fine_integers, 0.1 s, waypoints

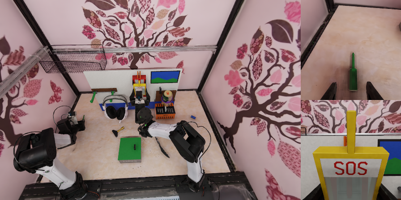R 443 -22 317, 95 0 31, 0 -100 0, 70. L 416 434 45, 85 14 -50, 16 -99 0, 42. Camera -73 -51 817, 66 -4 -75, -5 -100 1
44331,-2225,31727,-18396,-8,-25452,6963,41595,43435,4503,-26423,-2103,-15262,4225

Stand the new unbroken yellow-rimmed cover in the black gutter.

45480,-1953,31261,-18450,-41,-25355,5220,43286,43654,3068,-26375,-1978,-15367,4350
